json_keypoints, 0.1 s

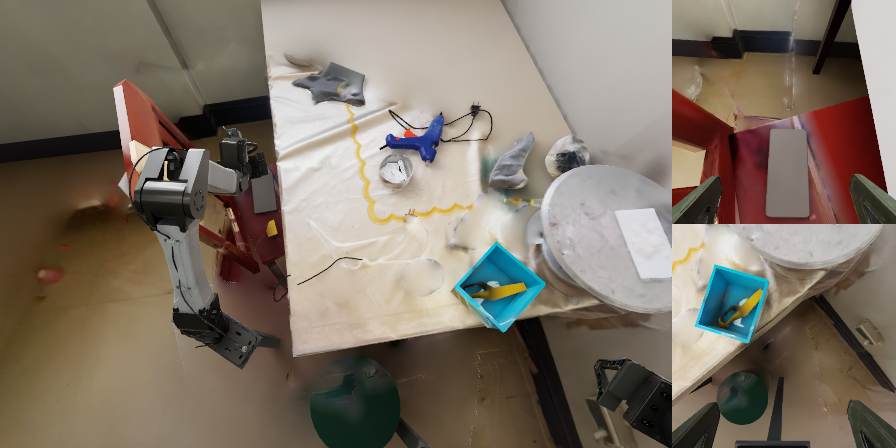R 271 -347 309, 47 1 -88, 1 -100 -1, 92. L 435 560 -48, 55 47 -70, 67 -74 3, 91. Camera 94 32 801, 33 19 -92, 50 -86 0
{"right": {"points": [214.2, -348.5, 415.2, 270.3, -291.1, 309.9, 271.0, -403.3, 308.8]}, "left": {"points": [369.7, 504.3, 35.8, 472.5, 519.0, -46.0, 397.9, 601.4, -49.4]}}

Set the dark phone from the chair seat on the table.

{"right": {"points": [214.2, -348.5, 415.3, 270.4, -291.0, 310.0, 271.1, -403.2, 309.0]}, "left": {"points": [361.3, 502.8, -50.8, 456.2, 523.5, -140.7, 377.9, 602.6, -136.1]}}
